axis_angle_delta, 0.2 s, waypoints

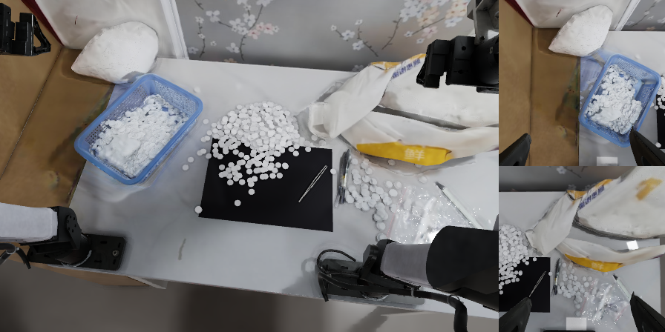R 277 -361 300, 46 1 -89, 0 -100 -1, 92. L 275 358 313, 49 2 -87, 2 -100 -1, 92. Camera -106 -81 704, 44 6 -90, 11 -99 -1

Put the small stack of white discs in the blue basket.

left position: -0.4 -0.6 -0.5; rotation: 0.17 0.32 -0.93 0.8
